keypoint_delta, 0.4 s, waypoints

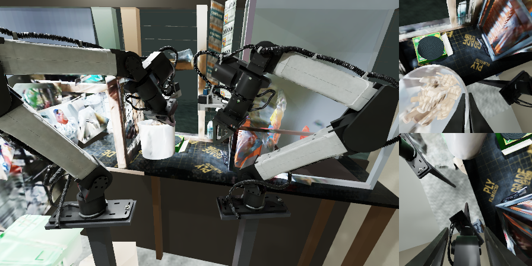R 74 207 496, -33 93 17, 48 0 88, 60. L -87 204 594, 37 78 50, 88 -11 -47, 6. Camera 407, 2 37 93, 100 -5 0

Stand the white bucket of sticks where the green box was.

R501500500497500496500500504 L526507543499478532509475525
